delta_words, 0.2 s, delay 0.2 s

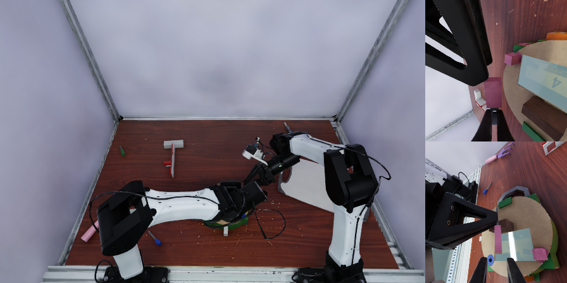R 110 729 440, -85 41 -32, 3 66 75, 20. L 46 734 424, 2 63 77, -1 77 -63, 7. Camera 862, -1 75 66, 100 2 0

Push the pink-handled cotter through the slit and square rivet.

R left 7 down 3 near 1 tipaway 1 cw 1 tipleft 1 close 1 L right 0 close 7
